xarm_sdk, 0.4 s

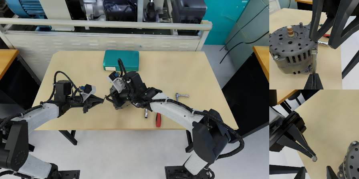R 329 52 199, 32 77 -55, 77 -55 -33, 31. L 331 102 156, 19 -93 -30, -98 -21 4, 3. Camera -82 -37 844, 57 -4 -82, -4 -100 2
right.set_servo_cartesian([328.6, 52.5, 198.6, -149.1, -50.0, 29.5])
right.set_gripper_position(284)
left.set_servo_cartesian([331.0, 102.1, 155.6, 172.8, -72.5, -70.9])
left.set_gripper_position(23)

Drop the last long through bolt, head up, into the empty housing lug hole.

right.set_servo_cartesian([334.7, 60.9, 201.0, -147.5, -51.5, 29.3])
right.set_gripper_position(290)
left.set_servo_cartesian([334.0, 100.4, 160.7, 177.2, -73.2, -75.3])
left.set_gripper_position(0)
